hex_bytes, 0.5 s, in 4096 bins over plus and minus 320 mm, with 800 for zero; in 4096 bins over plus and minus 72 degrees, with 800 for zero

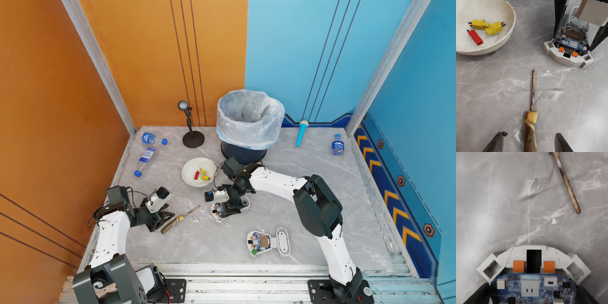R -36 845 406, -51 85 -16, -29 0 96, 71. L -227 778 362, 60 66 46, 63 -3 -78, 43. Camera 882, -1 77 63, 100 1 0

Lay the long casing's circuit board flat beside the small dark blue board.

8008027FE800800800AC77FE7FB80180080080087E
